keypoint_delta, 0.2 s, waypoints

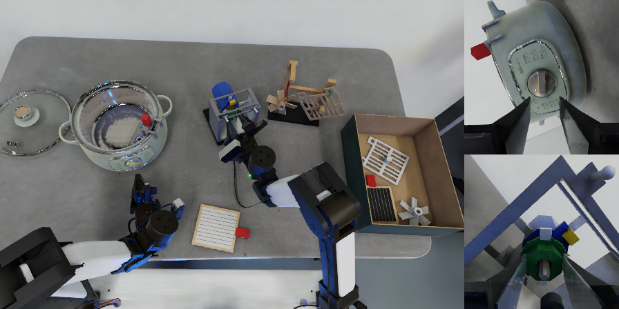R 49 749 470, -38 0 92, 64 -72 27, 36. L -202 760 274, -36 18 91, -22 93 -28, 29. Camera 852, 5 90 43, 100 -6 0

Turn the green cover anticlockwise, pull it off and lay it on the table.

R523501444523473511478525492 L501500500497504499499496502
